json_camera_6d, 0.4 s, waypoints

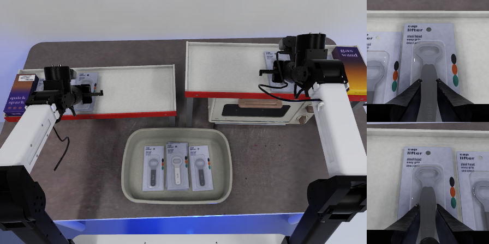R 297 -152 783, 1 -21 98, 100 2 0, 18. L -336 -99 868, -3 -22 97, 100 -4 2, 18. Camera 873, 0 -48 -88
{"right": {"position": [0.297, -0.152, 0.783], "rotation": [0.020, -0.977, -0.214, 1.000, 0.022, -0.004], "gripper": 0.018}, "left": {"position": [-0.336, -0.099, 0.868], "rotation": [-0.032, -0.974, -0.222, 0.999, -0.038, 0.019], "gripper": 0.018}}

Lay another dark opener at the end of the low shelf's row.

{"right": {"position": [0.300, -0.145, 0.790], "rotation": [0.021, -0.975, -0.223, 1.000, 0.025, -0.017], "gripper": 0.000}, "left": {"position": [-0.339, -0.087, 0.883], "rotation": [-0.032, -0.973, -0.227, 0.999, -0.038, 0.019], "gripper": 0.000}}
